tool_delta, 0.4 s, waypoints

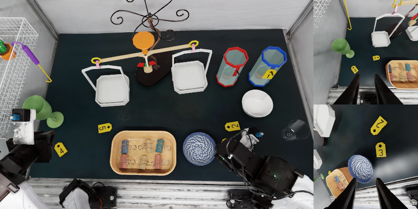R 176 751 140, -19 87 45, 73 43 -53, 40. L -363 597 166, 2 71 71, 100 0 -3, 30. Camera 876, -6 92 39, 100 7 0

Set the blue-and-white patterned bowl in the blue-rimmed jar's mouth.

R469520514494485514499 L500500500500500499501
